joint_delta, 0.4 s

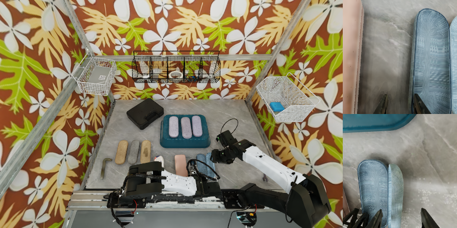R joints 25 68 42 -49 -9 28, 194 -180 72, 15 25 -96, 1 -97 -25, 49. L joints -87 112 67 -33 -37 -91, 120 -68 22, 61 -13 -78, 7 -98 21, 31. Camera -117 63 864, 64 1 -77, 0 -100 -1

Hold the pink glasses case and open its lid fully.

R623549638412560608540 L483434571371470486540
